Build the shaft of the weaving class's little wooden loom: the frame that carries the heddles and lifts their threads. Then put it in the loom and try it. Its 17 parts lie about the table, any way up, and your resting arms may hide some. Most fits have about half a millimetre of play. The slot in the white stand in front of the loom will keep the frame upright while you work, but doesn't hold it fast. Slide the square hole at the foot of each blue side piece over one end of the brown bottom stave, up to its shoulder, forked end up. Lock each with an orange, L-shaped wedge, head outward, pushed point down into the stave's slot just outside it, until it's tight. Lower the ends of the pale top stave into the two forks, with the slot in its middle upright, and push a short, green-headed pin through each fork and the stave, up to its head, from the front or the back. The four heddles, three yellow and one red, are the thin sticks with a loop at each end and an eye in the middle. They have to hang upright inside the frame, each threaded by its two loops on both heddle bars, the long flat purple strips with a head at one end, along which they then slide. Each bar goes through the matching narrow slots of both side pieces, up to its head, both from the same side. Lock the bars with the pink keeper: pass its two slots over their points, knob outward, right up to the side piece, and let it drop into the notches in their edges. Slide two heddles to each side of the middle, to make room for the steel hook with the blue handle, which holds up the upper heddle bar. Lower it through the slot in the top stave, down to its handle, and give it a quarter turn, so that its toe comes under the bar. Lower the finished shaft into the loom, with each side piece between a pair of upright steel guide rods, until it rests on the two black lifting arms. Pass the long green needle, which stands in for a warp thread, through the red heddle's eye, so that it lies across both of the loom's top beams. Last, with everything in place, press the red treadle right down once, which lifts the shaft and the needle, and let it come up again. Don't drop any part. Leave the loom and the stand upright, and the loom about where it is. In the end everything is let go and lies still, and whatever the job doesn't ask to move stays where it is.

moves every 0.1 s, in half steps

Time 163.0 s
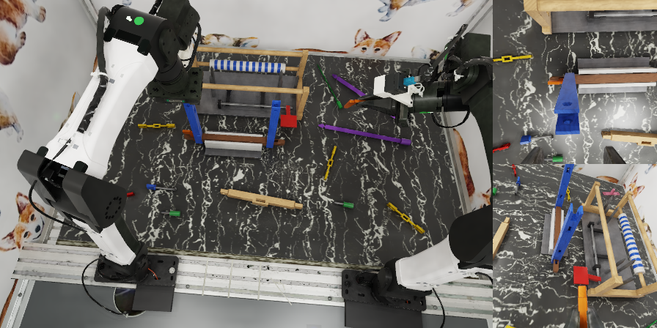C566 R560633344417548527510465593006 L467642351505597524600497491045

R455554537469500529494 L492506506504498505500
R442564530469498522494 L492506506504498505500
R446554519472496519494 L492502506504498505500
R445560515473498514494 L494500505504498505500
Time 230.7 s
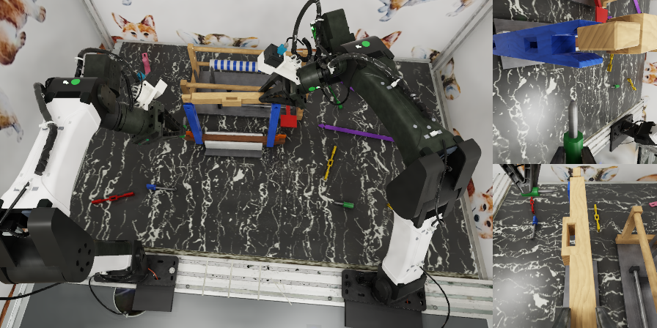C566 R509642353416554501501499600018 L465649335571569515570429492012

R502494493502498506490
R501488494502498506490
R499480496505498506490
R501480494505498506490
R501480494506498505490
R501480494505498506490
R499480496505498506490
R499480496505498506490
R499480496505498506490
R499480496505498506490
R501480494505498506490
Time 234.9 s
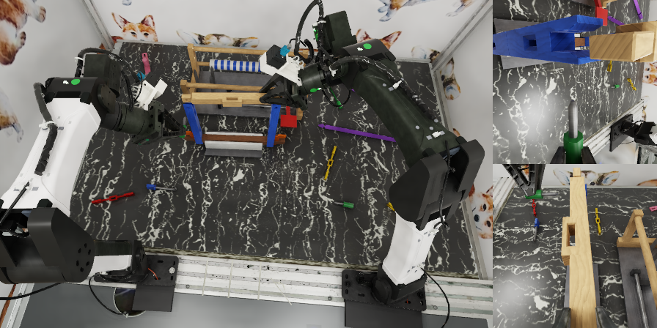C566 R509641353414552501500498600018 L465649335571569515570429492012

hold
hold
hold
hold
hold
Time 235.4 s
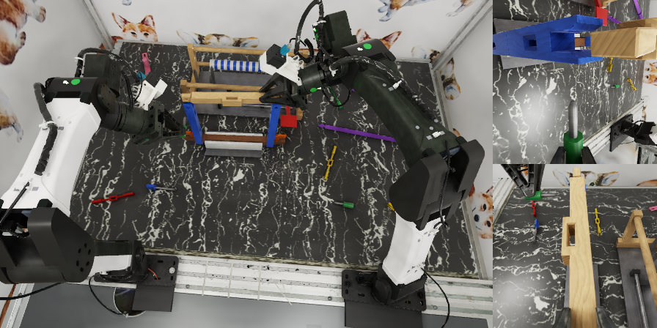C566 R509641353414551501501499600018 L465649335571569515570429492012

hold
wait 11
R500502500
R500504500
R500508500
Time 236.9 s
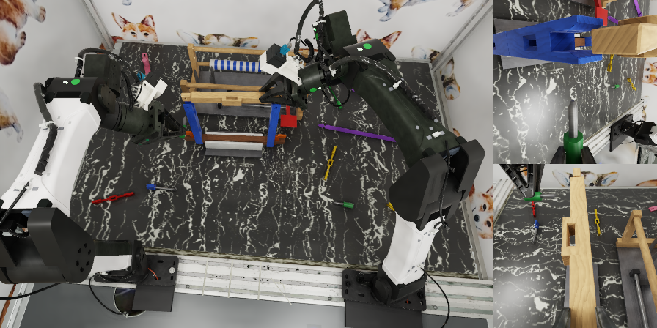C566 R509641353414551501501499600018 L465649335571569515570429492012

R499512498
R499514498
R499512498502500499490
R497508500503500498490
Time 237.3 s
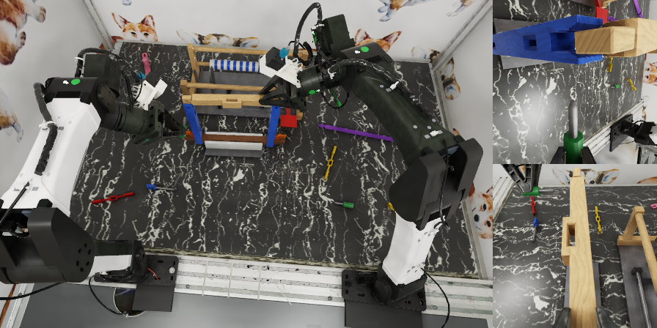C566 R509643353414551501501500600018 L465649335571569515570429492012

R497506500
R500506500
R502506499
R502506499
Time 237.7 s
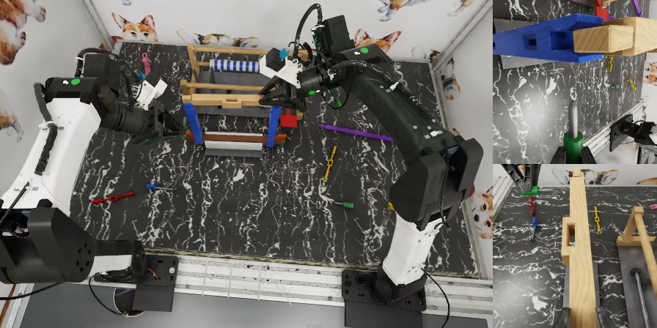C566 R509643353414551501501499600018 L465649335571569515570429492012

R500508500501502494490
R500510500499504493490
R500510500498506491490
R498510501500506490490
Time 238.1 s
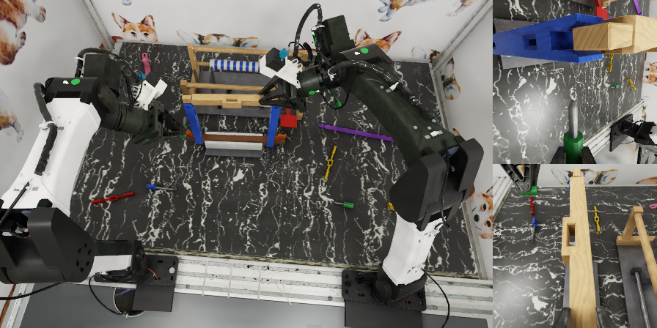C566 R509643353414551502502499600018 L465649335571569515570429492012

R498512501500506490490
R498512501501506489490
R498512501501506489490
R500514500500506487490
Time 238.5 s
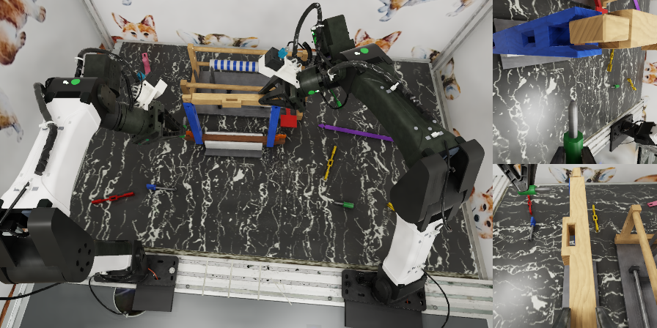C566 R508643353415552503503499600018 L465649335571569515570429492012

R500514500500506490490
R501514502498506491490
R501514502498506491490
R501514502499504493490
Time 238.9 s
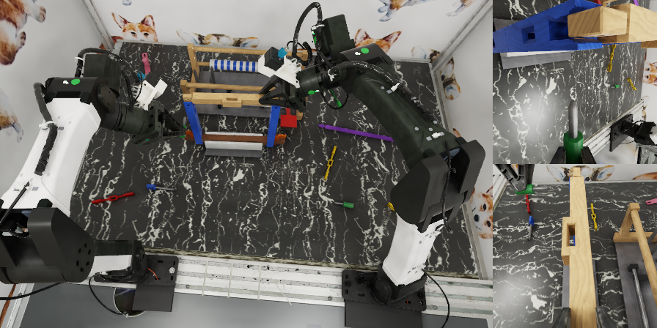C566 R509643354415553504504499600018 L465649335571569515570429492012

R500514500499504493490
R500512500499502493490
R500512500499502493490
R500510500499502493490
R500510500499502493490
R500510500499502493490
R500510500499502493490
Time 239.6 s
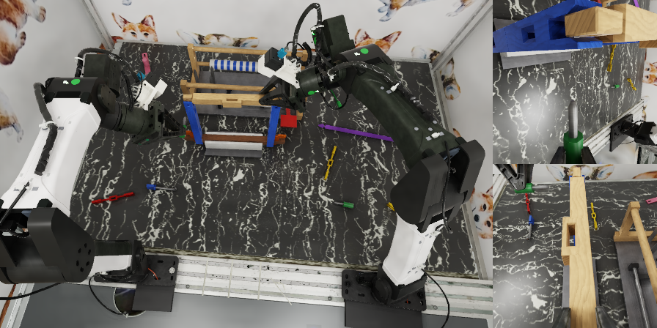C566 R509644353416554504504499600018 L465649335571569515570429492012

R500510500499502493490
R500508500501502494490
R501506502
hold
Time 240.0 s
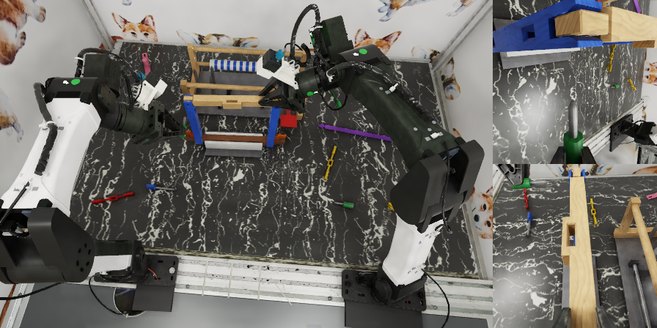C566 R509645353417555504505499600018 L465649335571569515570429492012

hold
hold
R500502500500500500530
R501502502500500500530
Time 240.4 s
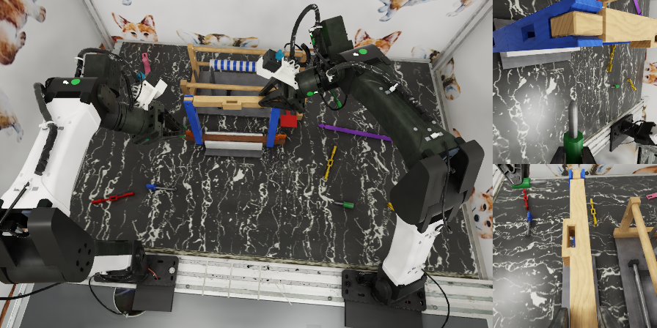C566 R509645353417556505505499600034 L465649335571569515570429492012

R500502500500500500524
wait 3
R503492500501500502500
R503482500502498503500
R517476499
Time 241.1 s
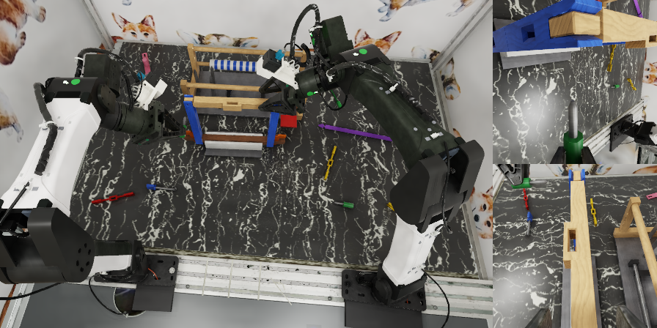C566 R509644353417556505505499600046 L465649335571569515570429492012

R529470498
R541468501499504498500
R549464505498512494500
R523448520504522495505
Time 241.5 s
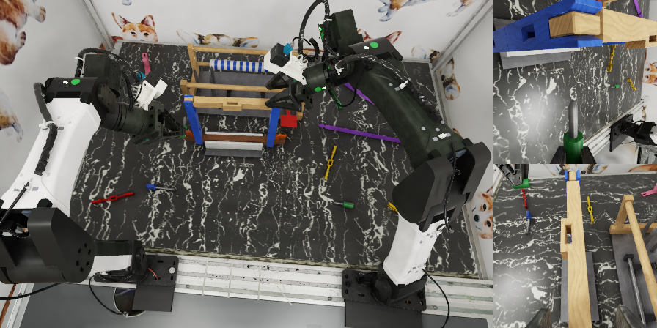C566 R513641354418557507508499600047 L465649335571569515570429492012

R496440531511530494505
R478434540512542499500
R469430545511548501500
R468424547510554510500
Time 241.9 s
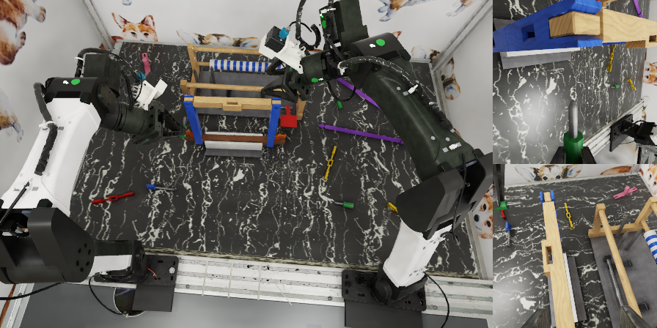C566 R510632358422558523525494597051 L465649335571569515570429492012

R473420554508558514500
R476428554505560519500
R477436548503558523500
R475432542503556530500
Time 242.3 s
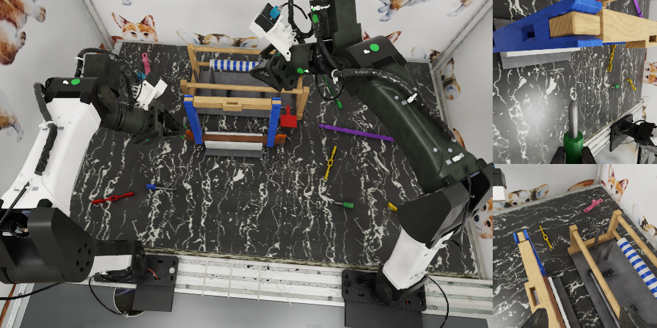C566 R505624363427553543548496587051 L465649335571569515570429492012

R474426538504556535500
R472420532505554539500
R469418529506552541500
R468422520504548545500
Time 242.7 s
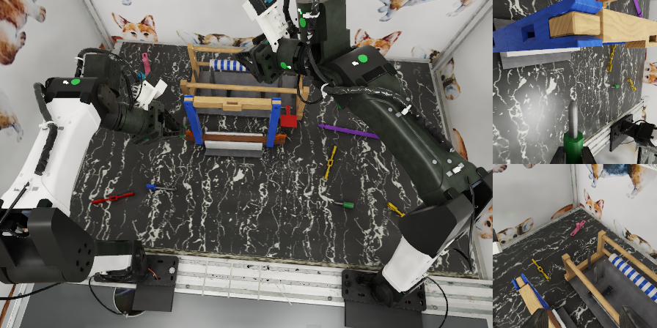C566 R499615364431543559567504574051 L465649335571569515570429492012

R467426516504548548500
R468432507504546550500
R467434503503544553500
R466438496503542556500
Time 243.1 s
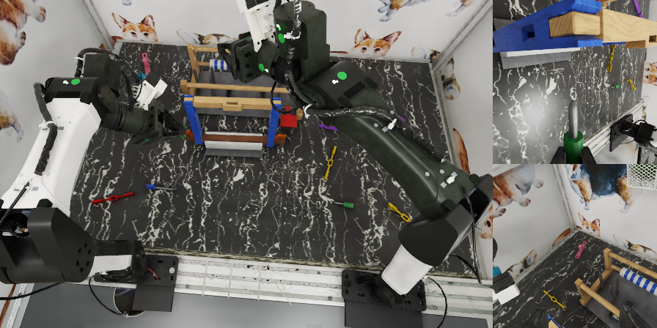C566 R491609362436531570577519561051 L465649335571569515570429492012

R467440490503542559500
R467450480501540560500
R466456473501538560500
R469464466499536561500
